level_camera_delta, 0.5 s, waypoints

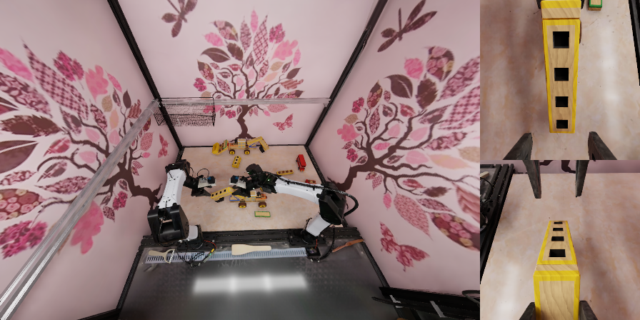R -31 700 357, -82 57 -2, -2 0 100, 31. L -172 694 355, 60 80 4, 2 4 -100, 43. Camera 871, 0 77 64, 100 0 0

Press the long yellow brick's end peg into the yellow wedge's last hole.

R484506496501500481469 L496504496496500501499
